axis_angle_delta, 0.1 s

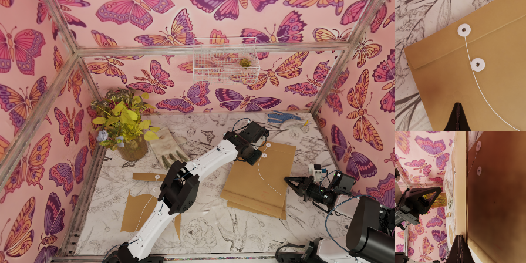R 284 -284 99, 65 69 -31, -13 -30 -94, 3. L 399 -155 113, 36 -42 -83, -76 -65 -1, 0. Camera -111 69 904, 63 1 -78, -1 -100 -2

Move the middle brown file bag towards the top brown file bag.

right position: -1.4 3.6 -0.4; rotation: 0.11 0.49 0.87 4.4; gripper: 0.0
left position: 0.0 0.0 -0.2; rotation: 0.87 0.49 0.02 0.4
